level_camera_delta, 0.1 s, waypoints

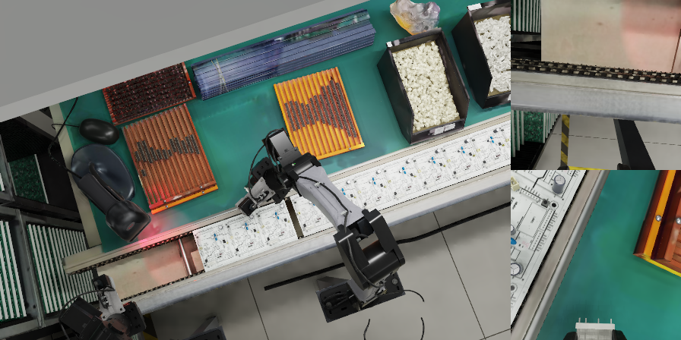R -11 1273 194, -56 82 -11, -63 -34 69, 23. L -305 1233 -113, -7 99 15, 91 0 42, 30. Camera 1337, 0 98 19, 100 0 0

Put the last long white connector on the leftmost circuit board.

R494489498526494502495 L500499501500500500500
